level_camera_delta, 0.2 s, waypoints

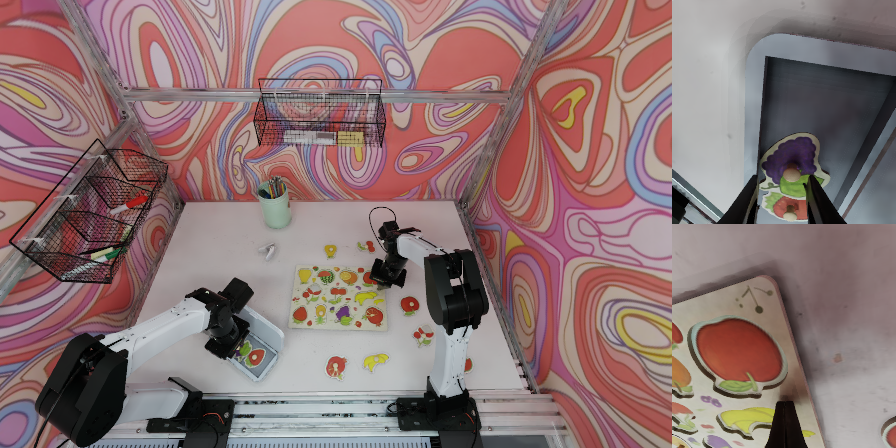R 145 872 477, -19 98 -4, 93 17 -33, 0. L -275 861 280, -2 100 -3, 45 4 89, 35. Camera 895, 0 76 65, 100 0 0

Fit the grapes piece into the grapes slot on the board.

R500500500500500500500 L501499504504498497501
